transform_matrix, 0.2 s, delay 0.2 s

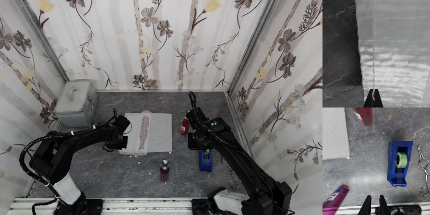R 221 -223 187, 24 -1 -97, -6 -100 0, 14. L 297 162 25, 19 0 -98, -4 -100 -1, 3. Camera -125 -56 883, 63 -1 -77, 0 -100 1
right matrix: 0.968 -0.058 0.243 0.221 -0.056 -0.998 -0.014 -0.223 0.243 0.000 -0.970 0.187; gripper: 0.014
left matrix: 0.981 -0.045 0.186 0.297 -0.046 -0.999 0.003 0.162 0.186 -0.012 -0.982 0.025; gripper: 0.003

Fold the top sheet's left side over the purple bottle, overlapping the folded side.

right matrix: 0.968 -0.057 0.243 0.221 -0.055 -0.998 -0.014 -0.223 0.244 0.000 -0.970 0.187
left matrix: 0.982 -0.043 0.183 0.297 -0.044 -0.999 0.001 0.153 0.183 -0.009 -0.983 0.067; gripper: 0.000
